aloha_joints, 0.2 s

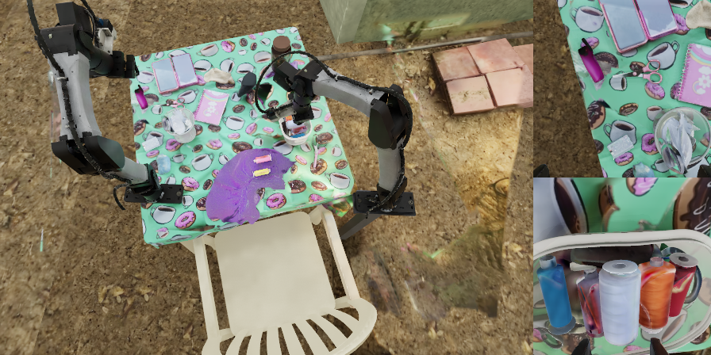R joints 51 116 100 -69 5 -55, 269 -92 101, 11 1 -99, 96 26 11, 38. L joints 13 78 98 -84 6 10, 276 446 301, 45 -1 -89, 2 -100 2, 93. Camera -308 -5 997, 36 1 -93, 4 -100 0
[0.229, 1.362, 1.714, -1.473, 0.109, 0.182, 1.00, 0.888, 2.033, 1.740, -1.199, 0.085, -0.952, 0.40]

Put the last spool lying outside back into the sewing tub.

[0.229, 1.362, 1.714, -1.473, 0.109, 0.182, 1.00, 0.895, 1.991, 1.803, -1.280, 0.085, -0.936, 0.41]
